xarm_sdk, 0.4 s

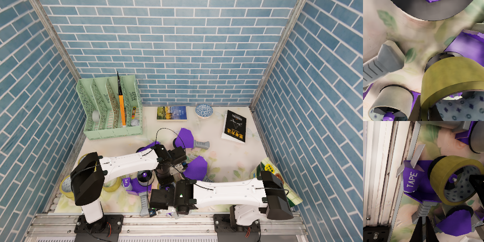R 61 -42 131, 24 8 -97, 91 33 25, 5. L 174 23 76, 2 3 -100, -91 -41 -3, 8. Camera -124 -48 880, 64 -1 -77, -1 -100 1
right.set_servo_cartesian([60.5, -42.0, 131.2, 165.4, 0.5, 109.9])
right.set_gripper_position(46)
left.set_servo_cartesian([173.6, 23.4, 76.0, -178.0, 0.9, -65.4])
left.set_gripper_position(72)

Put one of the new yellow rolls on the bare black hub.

right.set_servo_cartesian([60.6, -42.0, 131.2, 165.4, 0.5, 109.9])
right.set_gripper_position(37)
left.set_servo_cartesian([173.6, 23.4, 71.3, -177.7, 1.2, -65.4])
left.set_gripper_position(265)
